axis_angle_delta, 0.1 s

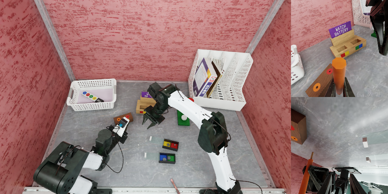R 312 49 130, -23 47 -85, -64 -73 -23, 33. L 324 157 115, 86 -46 -20, -50 -83 -24, 12. Camera -128 71 884, 64 -2 -77, 0 -100 2

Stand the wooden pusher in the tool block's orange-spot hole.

right position: 0.0 0.0 0.0; rotation: 0.13 0.98 0.12 0.1
left position: 1.5 1.7 0.0; rotation: -0.61 0.79 -0.04 3.2; gripper: 0.0
